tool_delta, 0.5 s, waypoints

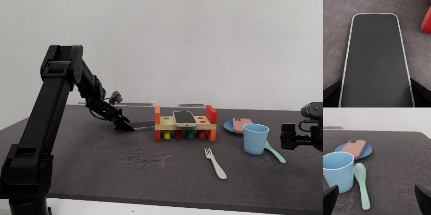R 371 227 555, 14 22 96, 99 -3 -14, 88. L -133 335 905, 76 62 19, 25 0 -97, 74. Camera 346, 0 27 96, 100 0 0

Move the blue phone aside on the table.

L518503476504501496459
